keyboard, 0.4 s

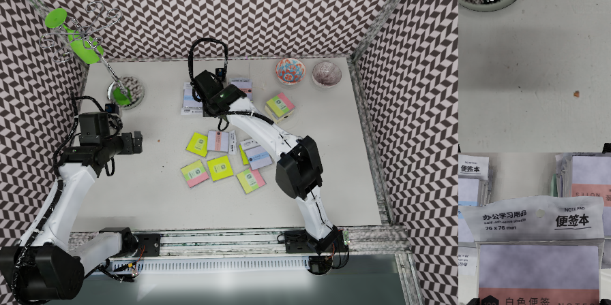R -27 765 441, 1 86 51, 100 -1 1, 76. L -337 754 318, -1 83 56, 100 0 2, 94. Camera 891, 0 94 34, 100 0 0

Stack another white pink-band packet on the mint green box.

R> f1 x10
